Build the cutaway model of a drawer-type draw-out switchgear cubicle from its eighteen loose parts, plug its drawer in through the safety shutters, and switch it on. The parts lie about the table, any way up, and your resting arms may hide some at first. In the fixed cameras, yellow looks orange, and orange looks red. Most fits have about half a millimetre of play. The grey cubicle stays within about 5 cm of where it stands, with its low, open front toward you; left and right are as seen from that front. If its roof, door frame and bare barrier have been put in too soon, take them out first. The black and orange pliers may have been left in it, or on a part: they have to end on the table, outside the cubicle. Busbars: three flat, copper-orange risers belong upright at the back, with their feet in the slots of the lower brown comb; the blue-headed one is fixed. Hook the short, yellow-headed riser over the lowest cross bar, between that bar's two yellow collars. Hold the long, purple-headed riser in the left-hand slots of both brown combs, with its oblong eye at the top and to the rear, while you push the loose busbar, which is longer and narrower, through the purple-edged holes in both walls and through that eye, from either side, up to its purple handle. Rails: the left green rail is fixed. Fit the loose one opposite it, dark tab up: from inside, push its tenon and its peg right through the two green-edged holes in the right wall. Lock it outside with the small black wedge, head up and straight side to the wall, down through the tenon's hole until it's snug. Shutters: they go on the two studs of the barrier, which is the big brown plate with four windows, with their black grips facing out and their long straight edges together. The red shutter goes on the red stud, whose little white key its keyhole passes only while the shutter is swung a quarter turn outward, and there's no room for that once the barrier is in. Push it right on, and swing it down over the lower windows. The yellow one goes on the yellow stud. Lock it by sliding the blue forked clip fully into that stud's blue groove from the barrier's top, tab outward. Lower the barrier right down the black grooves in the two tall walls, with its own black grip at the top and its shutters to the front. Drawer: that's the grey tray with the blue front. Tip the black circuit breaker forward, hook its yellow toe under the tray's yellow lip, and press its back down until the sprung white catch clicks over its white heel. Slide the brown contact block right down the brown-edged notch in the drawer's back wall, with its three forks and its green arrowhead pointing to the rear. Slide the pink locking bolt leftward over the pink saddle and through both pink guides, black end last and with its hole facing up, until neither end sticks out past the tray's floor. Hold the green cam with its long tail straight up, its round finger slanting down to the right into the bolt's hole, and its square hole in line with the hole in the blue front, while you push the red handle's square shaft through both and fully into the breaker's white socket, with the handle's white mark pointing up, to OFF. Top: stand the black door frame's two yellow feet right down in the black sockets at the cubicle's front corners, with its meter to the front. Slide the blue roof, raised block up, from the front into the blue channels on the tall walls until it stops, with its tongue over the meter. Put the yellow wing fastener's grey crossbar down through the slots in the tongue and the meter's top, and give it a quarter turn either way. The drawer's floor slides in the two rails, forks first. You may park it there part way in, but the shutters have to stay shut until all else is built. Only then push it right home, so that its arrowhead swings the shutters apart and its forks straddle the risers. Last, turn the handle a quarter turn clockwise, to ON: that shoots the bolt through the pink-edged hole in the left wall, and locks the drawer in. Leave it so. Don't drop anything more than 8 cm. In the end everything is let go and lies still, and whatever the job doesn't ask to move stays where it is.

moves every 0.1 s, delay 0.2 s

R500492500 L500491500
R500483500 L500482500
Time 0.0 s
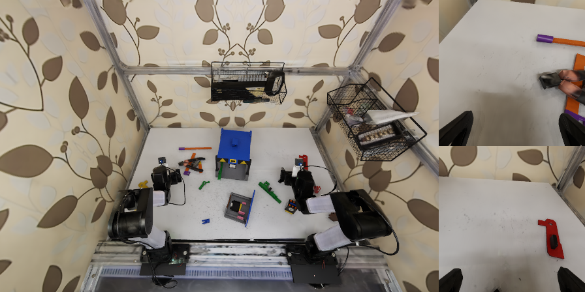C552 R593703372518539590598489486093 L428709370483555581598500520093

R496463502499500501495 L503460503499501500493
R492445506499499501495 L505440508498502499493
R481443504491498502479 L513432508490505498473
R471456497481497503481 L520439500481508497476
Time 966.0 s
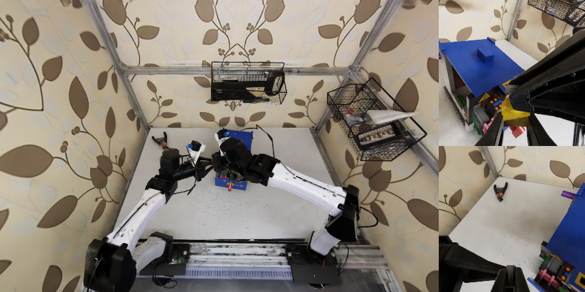C552 R493651356449557564585525546007 L489659353582529550557470424025

hold
L502500499
L502501499
L502500499
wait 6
L499498503500499500514
L496496506501496501514
L496496506501496501512
R501501496 L495497507501496501500
R501502496 L492498504501497501500
R501502495 L490498501501499501500
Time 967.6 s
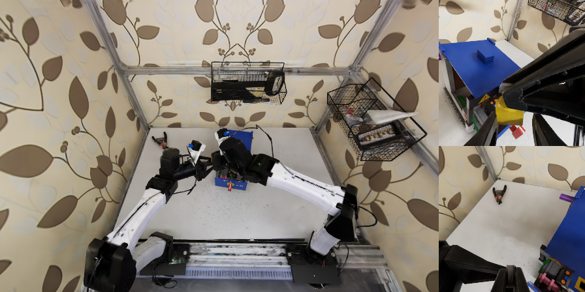C552 R493650358450556566586525545007 L490659353581529550558471424037

R501502496 L484497497
R501502496 L482496493
R501501496 L483496493
R501501496 L485498494
R500500496 L486502495499498502500
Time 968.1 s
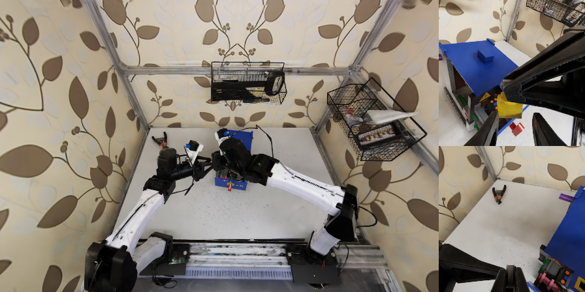C552 R493651358450556566586524544007 L487657351583527549556471422037

R500499497 L485503496498497502500
R499498497 L485503496498497502500
R499497497 L486502496498497502500
R499497498 L486503496498497502500
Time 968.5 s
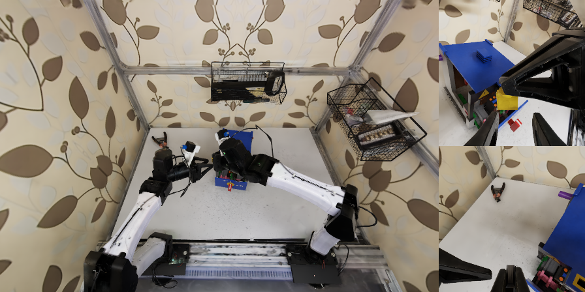C552 R493652357451558565587524544007 L485656349583527548555470422037

R499496498 L488503498499497502500
R499497498 L490502500500497502500
R499496499 L491503502500497502500
R500497499 L491503503499496503500
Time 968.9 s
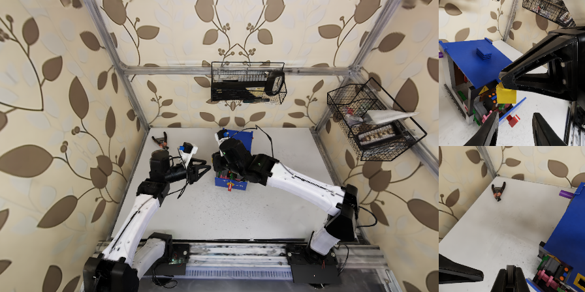C552 R493652357450558565586524545007 L483656347584527547554469422037

R500497500 L491504503499496503500
R500496500 L492503504500496503500
R500497500 L493503504500496502500
R500497500 L495502503500497502500
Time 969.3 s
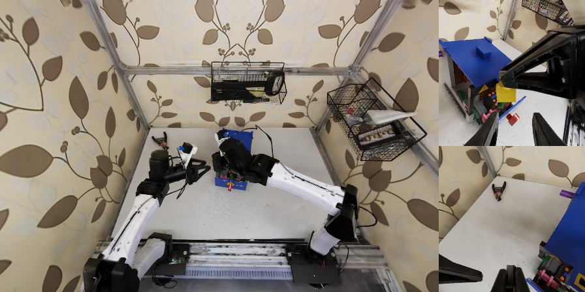C552 R493652357450558564586524545007 L483656347583528548555469422037

R500497500 L496501503500497501500
R500497500 L498500502
R500497500 L499500502
R500497500
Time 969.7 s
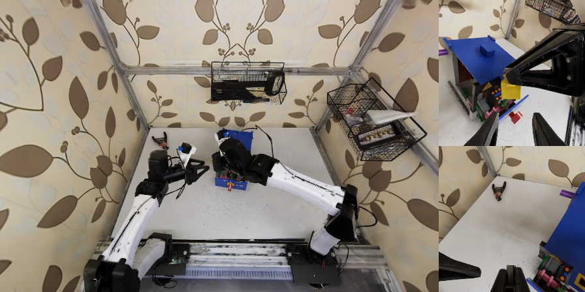C552 R493652357450558564586524545008 L481656348582529549557470423037

R501497500
R501497500
R500498500
hold
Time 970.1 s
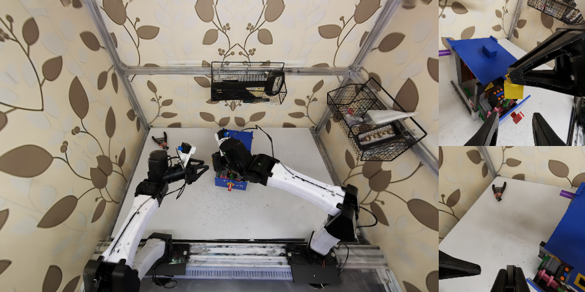C552 R493651357450558565586524545008 L481657348581529550558470424037

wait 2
R503500502497501504493 L505498500505503501500
R506499504494501507493 L509496499509505502500
R511499504490501512493 L514493500516508504500
R516499505487501516493 L517492500521511506500
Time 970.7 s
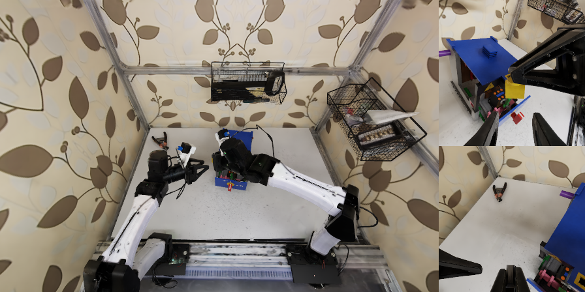C552 R494651357449558564586527544008 L482656348582528550557472423037

R517500502484500518493 L518492501524511507500
R514498500483499519493 L519491500526511507500
R512497498482498520493 L520489499528512506495
R511497496482498520493 L519488499528512506495
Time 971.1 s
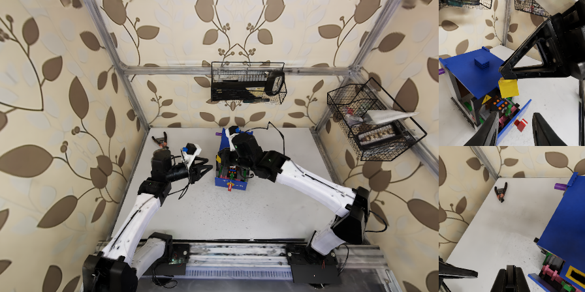C552 R501650360442557558581546536008 L487653348585523546549491414037

R512498494481497520493 L519489498528511505495
R512497492481497520493 L520489496528511505500
R513495491481496520493 L520488494529511504500
R513494489481496520493 L520489494529511504500
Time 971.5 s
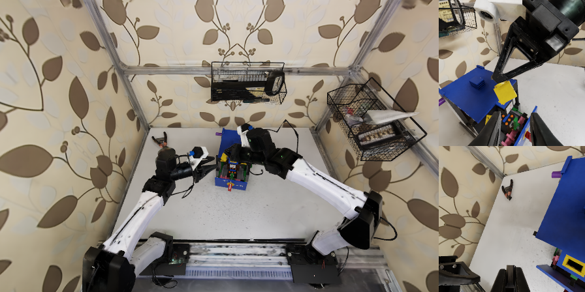C552 R508649361433555550571566524008 L493649347589516542540516410032

R514493488481496520493 L519490494529511504500
R514493486481495520493 L520491492529511503500
R514493485481495519493 L520491491529510503495
R515492484481494519493 L520490489529510502495
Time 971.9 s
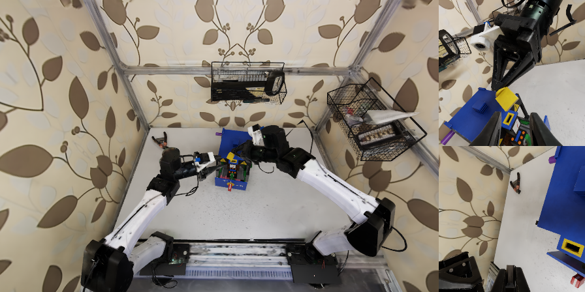C552 R515647359423549541557582510008 L499645345593509537530541414032

R515492482480493519493 L519492489529510502495
R516492480480493519493 L518493489528509502500
R517491478480492518493 L518494488528509501500
R518491476480491518493 L519494486528509500500
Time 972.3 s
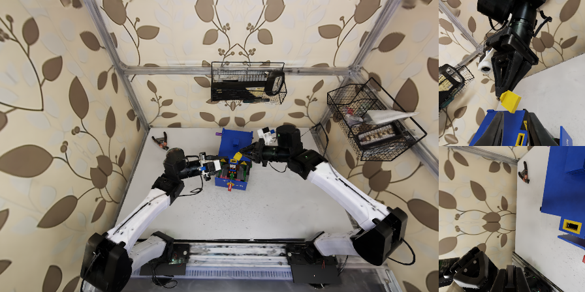C552 R523645356414541532541591494008 L505641342596501529522564426025

R519490475480490518493 L519494485528509500500
R519492473480490517493 L518495485528508500500
R511495478485491513493 L512499489520506500500
R508495479486491511493 L514499491519505500500
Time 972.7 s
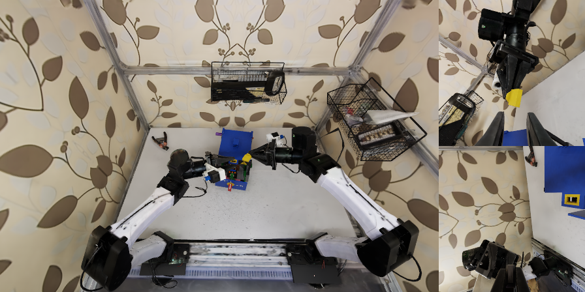C552 R531642350407530522525594477008 L511637338598494520517582445025

R508496481488491510493 L516500491518505499500
R509498484489492509493 L516501491516504500500
R506500488492494506493 L515500496511502500500
R501501492495495504493 L513500499507501500500
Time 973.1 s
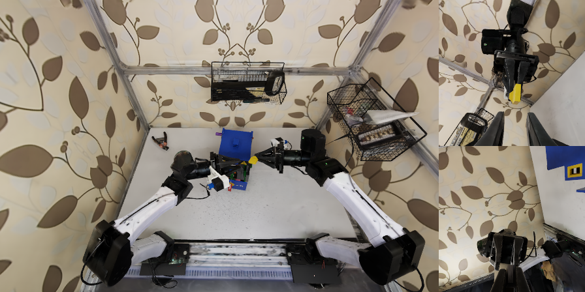C552 R534640346404522515517593467008 L515636334599490513515590460025

R499502495497496502493 L513501503503500500500
R499504498498497501493 L512501505
R499504499499497500493 L511501505
R500505499 L511500505
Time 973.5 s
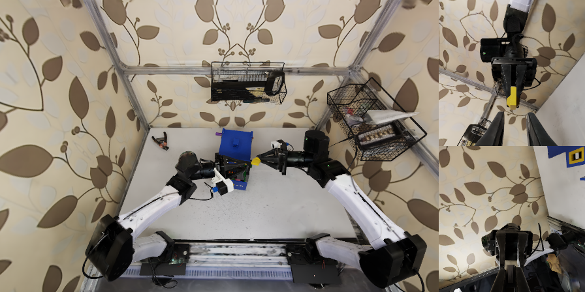C552 R535639344403520512515592464007 L519635333599489510514592464025

R500505500 L511501505
R500505501 L508502505
R499505501 L505502505
R499505501 L503503505
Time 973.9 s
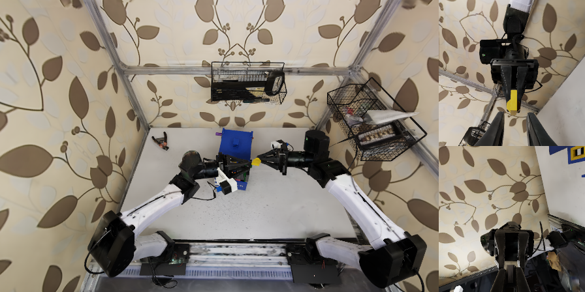C552 R535639343402519510515592465008 L522635333599489510514593465025

R500504501 L503502504
R500503500 L502503504
L502503504
L502502503
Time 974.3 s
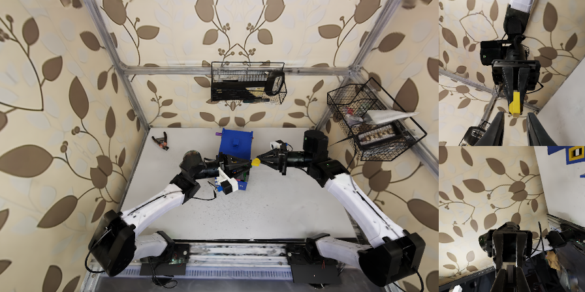C552 R534640343402520509515592465008 L522635333599488511515593465025

L502501502
hold
hold
hold
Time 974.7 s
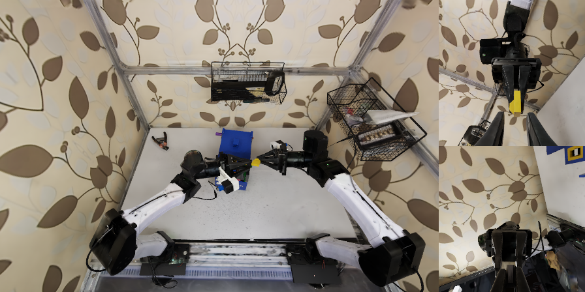C552 R534640343402520509516592464008 L522635334599489512515593465025

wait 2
L506501499
L512501499500499500500
L516500500
L515499502
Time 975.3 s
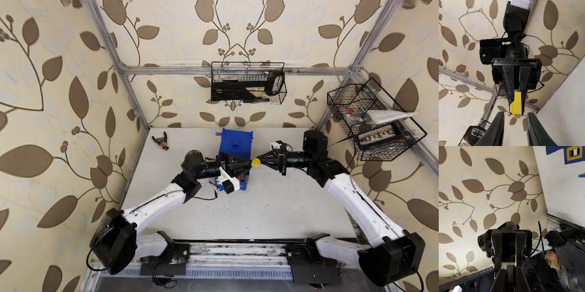C552 R535640343402520509516592464008 L524635334599489511514593465025

L512498504
L510498504
L508498503
L507499502
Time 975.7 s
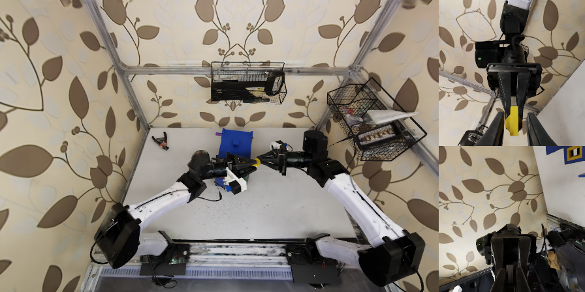C552 R535640343402520509516592464008 L529635334599489512514593465025

L507498502
L507498502
L506499502
L504499501
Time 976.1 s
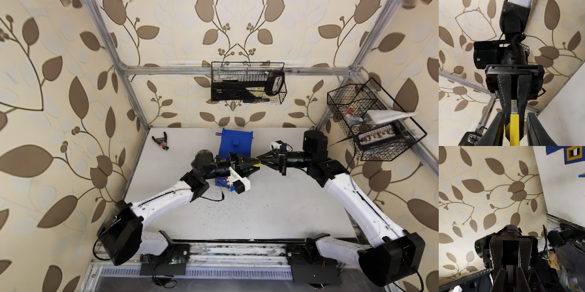C552 R535640343402520509516592464008 L532635334599489512515593465025

L502500501
hold
L500499500500499500475
L500500500500499500475
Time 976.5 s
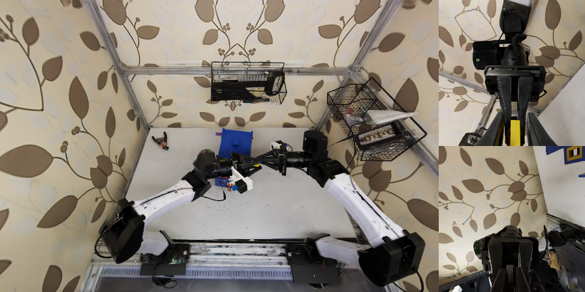C552 R535640343402520509516592464008 L532635335599489513515593465025

L500500500500500500492
L500500500500500500494
L500500500500500500494
L500500500500500500494
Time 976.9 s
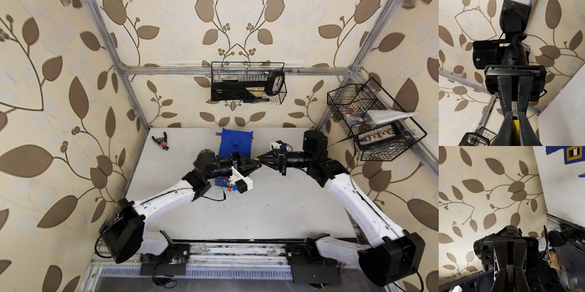C552 R535640343402520509516592464007 L533635335599489513515593465007

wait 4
R500499500500500500514
R500500500500500500514
R500500500500500500512
hold
hold
hold
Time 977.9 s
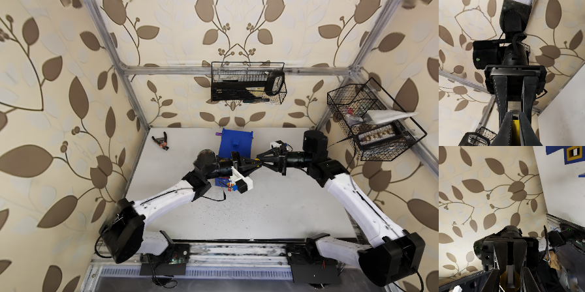C552 R535640343402520509516592464020 L533635335599489513515593466007

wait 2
R502496500501500500500
R505493499503500500500
R511491498
R516490497503500500500
R514488495504499501500
R512487492504497501500
R509488490504496501500
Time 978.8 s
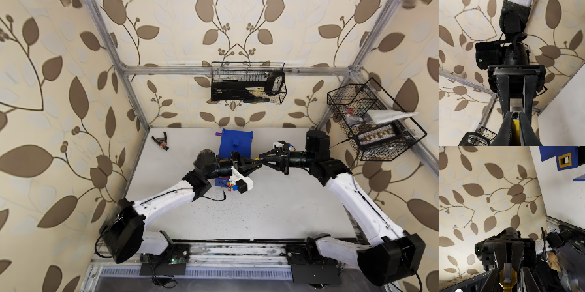C552 R538641345403521512515591462020 L533635335599489513515593466007

R510488490503497501500
R509489491503497501500
R509490491503497501500
R509490491503497502500
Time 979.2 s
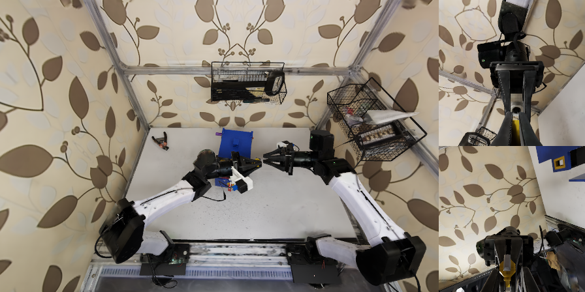C552 R542641344403522511516591461020 L533635335599489513515593466007

R507489491503497502500
R504489492503497502500
R502489492504497501500
R501488493505497501500
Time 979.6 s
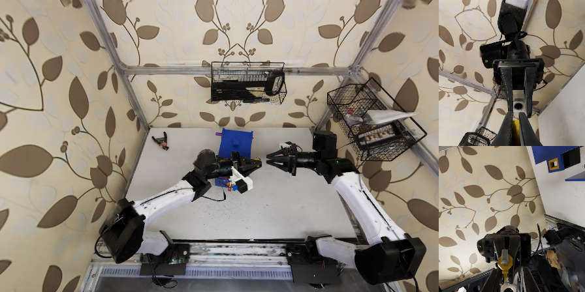C552 R544642344403521511515590460020 L533635335599489513515593466007

R501488493505497501500
R501488494504498502500
R500490495503498501500
R500494496
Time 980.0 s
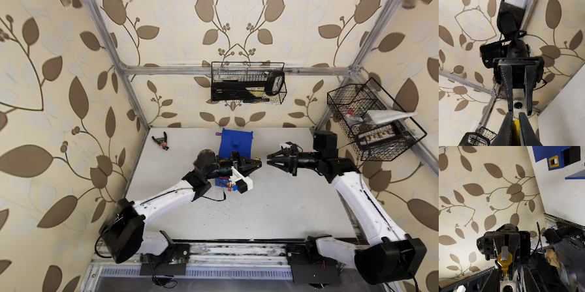C552 R544640343403521510516591462020 L533635335599489513515593466007

R500496498
hold
hold
hold
